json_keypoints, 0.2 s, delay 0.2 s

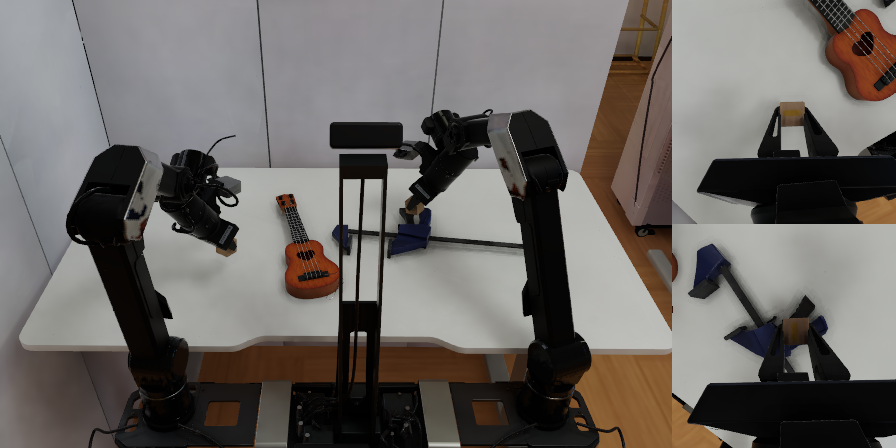R 406 -134 72, 31 39 -87, 79 -61 1, 29. L 264 250 73, 43 -29 -86, -55 -84 1, 30. Camera -661 37 822, 80 0 -60, 0 -100 0
{"right": {"points": [368.5, -181.0, 176.5, 386.5, -119.2, 72.2, 425.4, -149.5, 72.7]}, "left": {"points": [212.7, 284.6, 175.6, 250.6, 229.3, 73.0, 277.8, 270.9, 72.6]}}

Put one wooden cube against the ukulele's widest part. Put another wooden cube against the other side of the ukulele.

{"right": {"points": [349.8, -158.1, 178.5, 367.5, -98.3, 75.5, 385.5, -107.1, 75.4]}, "left": {"points": [206.2, 275.2, 176.5, 245.4, 223.3, 75.2, 259.0, 238.0, 74.9]}}
